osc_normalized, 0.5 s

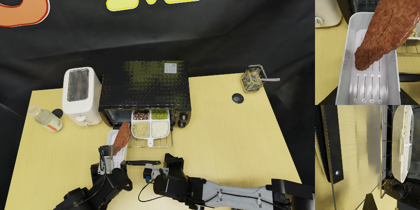R 218 -6 68, 79 19 -58, 60 -8 79, 1. L 198 197 125, 68 -7 -73, -8 -100 3, 72. Camera 75 38 835, 44 -3 -90, -9 -100 -1

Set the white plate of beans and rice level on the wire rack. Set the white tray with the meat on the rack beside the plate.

[-0.002, -0.019, -0.012, 0.029, 0.022, 0.020, 0.97, -0.003, -0.047, -0.003, 0.004, -0.003, 0.008, -0.26]
